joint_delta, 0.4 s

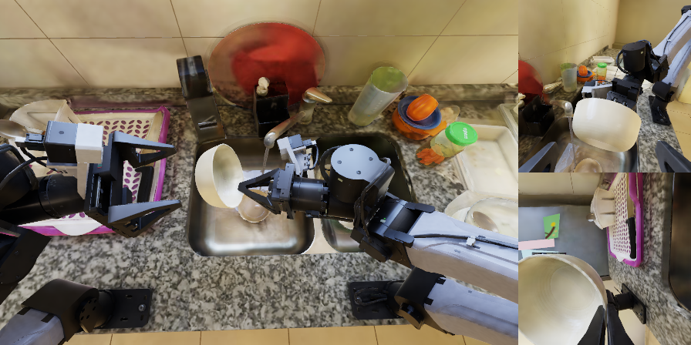R joints 43 71 26 29 -31 81, 198 4 323, 24 94 -24, -7 -23 -97, 4. L joints -15 43 26 10 63 2, 187 112 409, 22 -97 -7, -97 -23 9, 90. Camera 51 -11 710, 42 -2 -91, -3 -100 1

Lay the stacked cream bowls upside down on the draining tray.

R498483489677436577496 L468552478664535462501
